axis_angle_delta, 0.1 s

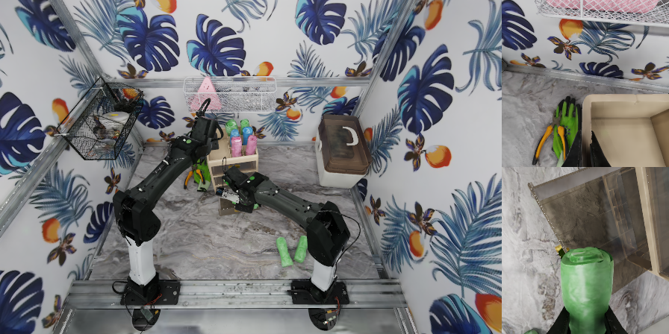R 306 -35 132, 35 8 -93, 91 -24 33, 27. L 521 129 274, 81 15 -57, 18 -98 -1, 8. Camera -116 -58 886, 62 0 -78, 0 -100 0

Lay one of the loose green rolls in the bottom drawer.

right position: 2.3 2.1 0.4; rotation: -0.01 -0.21 0.98 12.3; gripper: 0.0
left gripper: 0.0
